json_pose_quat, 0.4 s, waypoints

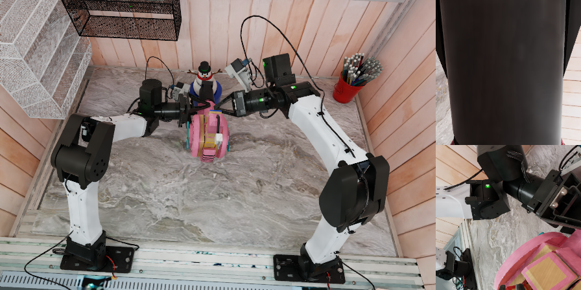R 370 -24 266, 6 91 -41, 64 -35 -69, 7. L 451 22 141, 21 -96 -18, 3 -18 98, 60. Camera -91 -30 853, 50 1 -86, 4 -100 2
{"right": {"position": [0.370, -0.024, 0.266], "rotation": [0.503, -0.794, -0.271, -0.209], "gripper": 0.007}, "left": {"position": [0.451, 0.022, 0.141], "rotation": [0.636, 0.765, 0.077, 0.071], "gripper": 0.060}}

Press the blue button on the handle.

{"right": {"position": [0.309, -0.031, 0.287], "rotation": [0.502, -0.786, -0.279, -0.226]}, "left": {"position": [0.450, 0.022, 0.141], "rotation": [0.637, 0.764, 0.076, 0.069], "gripper": 0.047}}
